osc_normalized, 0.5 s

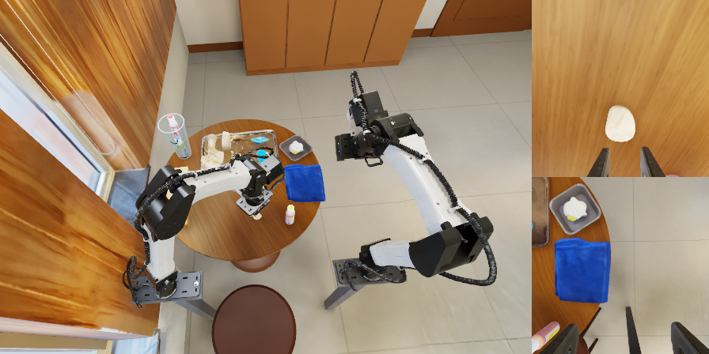R 284 -262 249, 47 0 -88, 0 -100 0, 69. L 217 25 44, 1 -1 -100, 67 -74 1, 23. Camera -193 2 900, 53 -2 -85, -7 -100 -3

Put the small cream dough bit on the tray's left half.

[0.000, 0.000, 0.000, 0.000, 0.000, 0.000, -0.48, -0.002, 0.002, 0.004, -0.001, -0.001, 0.000, 0.49]
